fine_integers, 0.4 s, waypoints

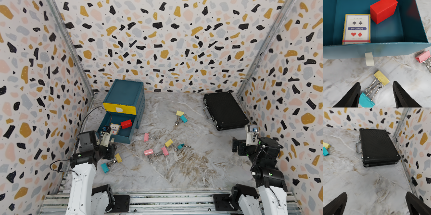R 233 -346 210, 88 -14 -46, -7 -98 16, 89. L 228 311 130, 61 -17 -78, -21 -98 4, 50. Camera -147 76 874, 66 -3 -75, -1 -100 3
23334,-34648,20993,25469,394,15192,8920,22792,31097,13020,28452,-2845,9997,4951

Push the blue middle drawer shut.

23360,-34636,21030,25476,380,15162,8920,23326,31926,12980,28943,-2385,10555,4996
